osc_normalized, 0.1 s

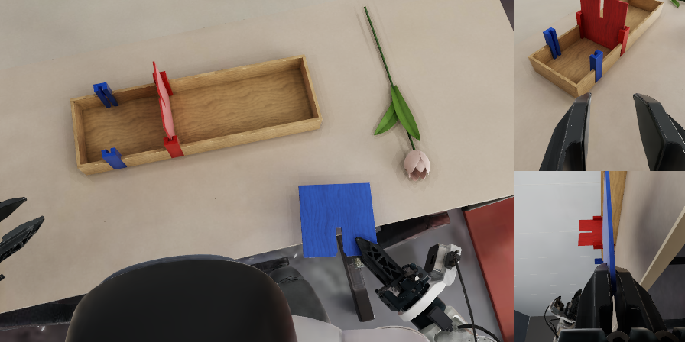R 131 -188 45, 82 57 -1, -2 0 -100, 3. L 220 238 124, 59 -71 -38, -77 -64 1, 31. Camera 70 -32 682, 28 -4 -96, -14 -99 0

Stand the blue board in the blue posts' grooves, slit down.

[0.003, 0.017, 0.001, -0.003, -0.010, 0.016, 1.00, 0.000, 0.000, 0.000, 0.000, 0.000, 0.000, 0.20]
